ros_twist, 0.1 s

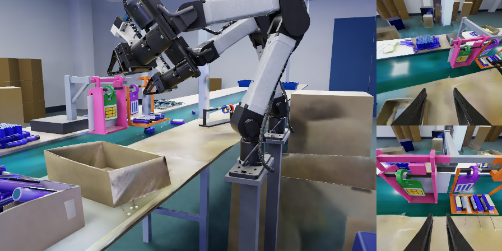R 405 53 176, 88 -1 -47, 0 -100 1, 26. L 340 313 248, 86 -19 -47, -21 -98 0, 51. Camera -165 1025 258, 39 -90 -18, -92 -39 0

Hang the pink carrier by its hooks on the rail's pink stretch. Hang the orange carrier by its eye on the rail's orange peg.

right_twist: {linear: {x: -0.049, y: -0.018, z: 0.011}, angular: {x: 0.00, y: -0.04, z: 0.02}}
right_gripper: {position: 0.050}
left_twist: {linear: {x: 0.000, y: 0.000, z: 0.000}, angular: {x: 0.00, y: 0.00, z: 0.00}}
left_gripper: {position: 0.052}
